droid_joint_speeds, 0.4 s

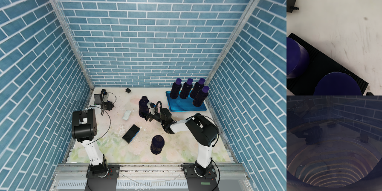R joints 38 111 47 56 -13 -2, 381 41 132, 62 77 -14, 78 -62 0, 73. L joints 10 110 65 -3 10 10, 483 358 50, 67 -6 -74, -7 -100 2, 67. Camera -115 70 882, 65 -2 -76, -1 -100 2

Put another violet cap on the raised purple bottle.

[0.00, 0.00, 0.00, 0.00, 0.00, 0.00, 0.65, 0.00, 0.00, 0.00, 0.01, 0.01, 0.01, 0.28]
